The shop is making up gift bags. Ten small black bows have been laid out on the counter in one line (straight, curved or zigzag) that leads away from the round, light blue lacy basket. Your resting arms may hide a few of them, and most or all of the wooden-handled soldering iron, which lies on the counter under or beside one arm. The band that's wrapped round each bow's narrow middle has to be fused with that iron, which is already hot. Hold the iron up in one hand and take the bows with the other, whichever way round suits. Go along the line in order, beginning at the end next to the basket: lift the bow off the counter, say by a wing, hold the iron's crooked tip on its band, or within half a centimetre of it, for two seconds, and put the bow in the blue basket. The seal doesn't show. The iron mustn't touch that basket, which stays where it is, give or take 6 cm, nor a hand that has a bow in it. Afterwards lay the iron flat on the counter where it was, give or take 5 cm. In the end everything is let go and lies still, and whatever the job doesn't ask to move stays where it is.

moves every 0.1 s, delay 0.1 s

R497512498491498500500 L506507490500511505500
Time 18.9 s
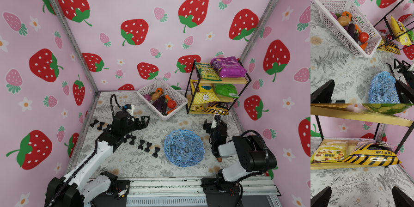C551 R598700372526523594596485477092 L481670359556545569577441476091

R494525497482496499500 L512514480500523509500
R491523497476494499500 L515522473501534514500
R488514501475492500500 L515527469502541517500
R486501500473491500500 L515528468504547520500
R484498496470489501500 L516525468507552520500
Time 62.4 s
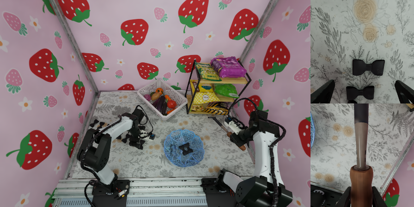C551 R607681328500595530588485545029 L476713341517598494476498403091

L503498494500502497500
L502498496
L501499498
hold
hold
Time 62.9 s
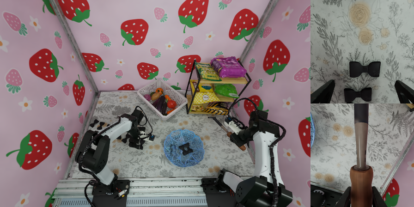C551 R607681328501595530588485545029 L477712339520598493474499403091

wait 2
R500499505502499494490 L502506504502500499500
R500498510504498488490 L503512508503499499500
R484495520508488481490 L502520505
R469493527512481477490 L501525502500499500500
R447491535518470476490 L500525500
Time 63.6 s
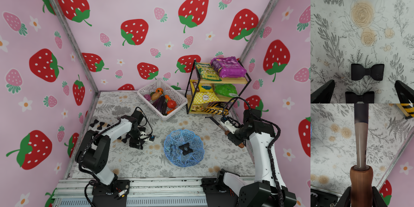C551 R603680332508594533580474554029 L477715340521598496474501403091

R436489541523465476490 L500522501
R428489540527463479490 L500518501499500501500
R426488539529463482490 L500516500498499501500
R438490532527469486490 L499513499
R448491528525474490490 L499510499
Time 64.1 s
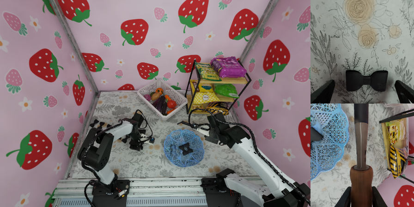C551 R573681342503582557529445578029 L477721339521598495474501403091

R465493522519483493490 L499507499
R477495518515489495490 L499506499
R488492515512495498490 L499506499
R494490512510499499490 L499506499
R498490511508501500490 L499505499
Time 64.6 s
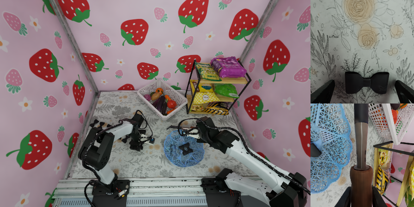C551 R561683346495574567506434575029 L477722339520598495474500403091

R498491509507501500490 L500503500
R499492508507501501490 L500503500499500501462
R499491508507501501490 L500503500499500501462
R499492507506501501490 L499502501500500501480
R499493505504501501490 L499502501500500501490
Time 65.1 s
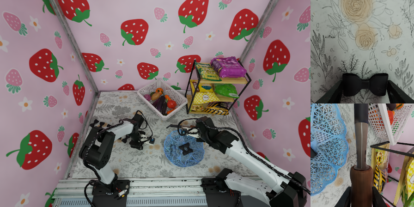C551 R561682348495572569506431572029 L477722339520598493475498403064

R499495502 L499502501500500501490
R500497501 L499502501500500501490
L495493491496499503490
L491484481491498505490
L505463495494489501490
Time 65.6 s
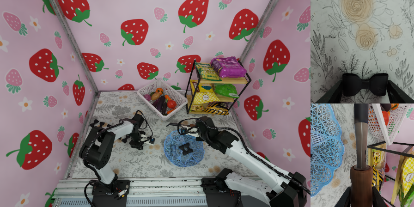C551 R561681349495570572506429570029 L477722338520598492475497403064

L520443512499480496490
L541433531504465488490
L555433536506455482490
L560445524503456481490
L562454517502460481490
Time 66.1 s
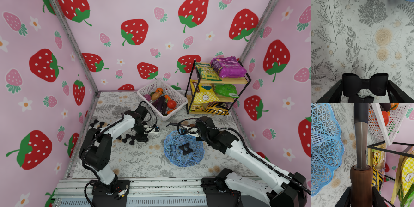C551 R561681349495570572506429570029 L487706347528596500507498400064

L559462515503471484490
L555466517504479487490
L548474521505487491490
L543483522504492495490
L534487518503496497490
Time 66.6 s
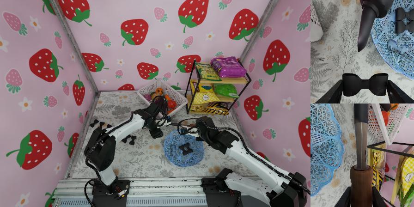C551 R561681349495570572506429570029 L508698351539592509534495406064

L528486516504498498490
L520481512505499498490
L516478508505499499490
L510476506505500498490
L506475505505500498490
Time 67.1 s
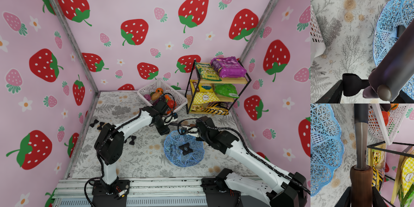C551 R561681349495570572506429570029 L517697356540591510536495407064

L503479504504500498490
L502482503504500499490
L502484503504500499490
L502485504504500498490
L503485504504500498490
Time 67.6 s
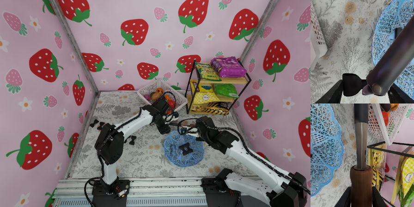C551 R561681349495570572506429570029 L517695356540591510536495407064

L503485504505500498490
L503486504504500498490
L502489502503500499490
L502490501503500499490
L501492500
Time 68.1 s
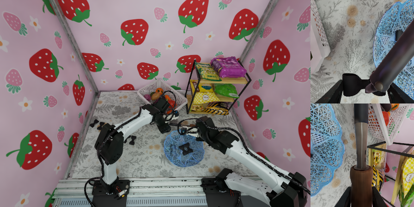C551 R561681349495570571506429570029 L518693357540591512536497407064

L500494499
L499494499
L499496500
L499498500
hold
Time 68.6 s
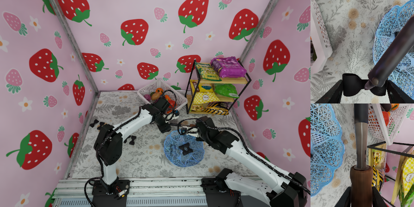C551 R561681349495570571506429570029 L518691357540590514536499407064

hold
hold
hold
hold
hold
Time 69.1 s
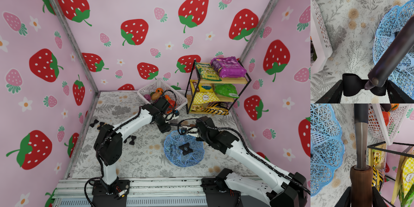C551 R561681349495570571506429570029 L518691357540590514536499407064

hold
hold
hold
hold
hold
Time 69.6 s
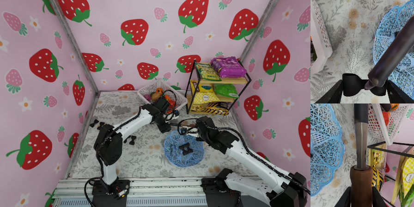C551 R561681349495570571506429570029 L518691357540590514536499407064

hold
hold
hold
hold
hold
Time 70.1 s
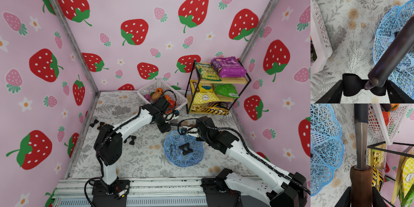C551 R561681349495570571506429570029 L518691357540590514536499407064

hold
hold
hold
R502498501499496499490 L494503496500501499490
R505495502499491499490 L487505493501503499490
